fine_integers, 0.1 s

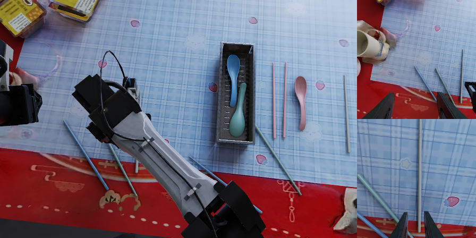R 323 135 64, 16 4 -99, 12 -99 -2, 24. L 320 325 229, 45 8 -89, 18 -98 1, 58. Camera 153 -3 754, 30 4 -95, 11 -99 -1
32283,13507,6362,-30937,-1812,-2565,2374,31995,32512,22863,-30074,-2692,-7255,5777

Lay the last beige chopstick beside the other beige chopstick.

31873,12819,5748,-31325,-1602,-2566,2342,31988,32514,22880,-30068,-2686,-7265,5864
